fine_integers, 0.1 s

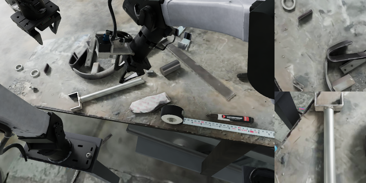R 231 171 97, -37 59 -72, 86 51 -3, 47. L 273 390 184, 9 24 -97, 92 -40 -1, 47. Camera -81 1 548, 49 20 -85, 21 -97 -11
23057,17062,9692,-12107,-20926,-4605,4739,27334,38953,18357,-24929,-16275,-3118,4743

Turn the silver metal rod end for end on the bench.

23152,17151,9635,-12083,-20943,-4622,4830,27318,38946,18353,-24929,-16271,-3117,4788
